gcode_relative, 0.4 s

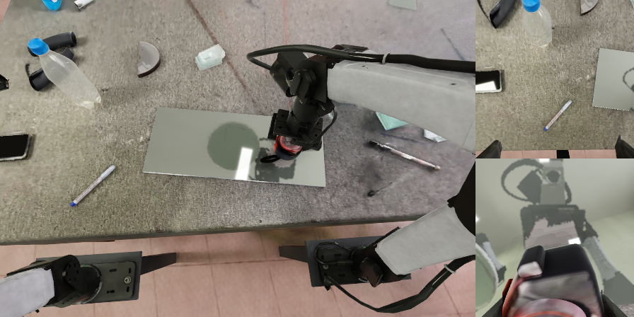R 283 -165 59, -4 -1 -100, -29 -96 2, 72. L 275 338 319, 46 -3 -89, -2 -100 2, 92. Camera 57 -6 571, 35 -5 -93, -6 -100 3

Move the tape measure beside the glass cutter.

T1 G91 G1 X-12.5 Y-54.9 Z2.6 A-0.3 B1.0 C6.9 S60.1
